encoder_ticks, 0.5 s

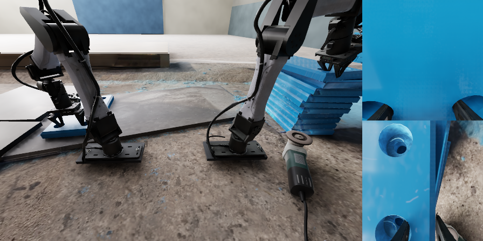R joints -68 94 102 -70 5 9, 134 -595 268, 11 -47 -88, -98 -22 0, 32. L joints 55 100 61 -57 0 47, 153 453 32, -7 -7 -100, 14 -99 6, 75. Camera -416 4 419, 84 -4 -54, -4 -100 1
1273,3121,3214,1250,2103,2146,32,2673,3189,2740,1404,2044,2582,75

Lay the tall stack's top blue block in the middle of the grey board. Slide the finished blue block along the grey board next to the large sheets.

1281,3113,3208,1260,2086,2132,0,2689,3169,2782,1397,2054,2550,46
